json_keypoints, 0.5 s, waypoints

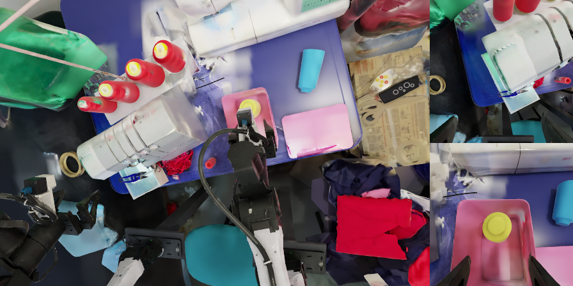R 422 -128 145, 66 10 -74, 16 -99 0, 63. L 271 271 309, 46 1 -89, 1 -100 0, 92. Camera 449 -199 839, -10 24 -97, -3 -97 -24
{"right": {"points": [343.0, -140.3, 234.6, 415.6, -86.5, 145.2, 428.6, -168.9, 145.2]}, "left": {"points": [215.2, 270.1, 415.5, 271.0, 214.8, 308.9, 270.3, 326.6, 309.2]}}

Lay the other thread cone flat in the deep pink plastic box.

{"right": {"points": [345.8, -130.7, 233.4, 417.6, -78.1, 142.7, 429.3, -160.9, 142.5]}, "left": {"points": [215.2, 270.1, 415.6, 271.0, 214.8, 309.0, 270.3, 326.6, 309.3]}}
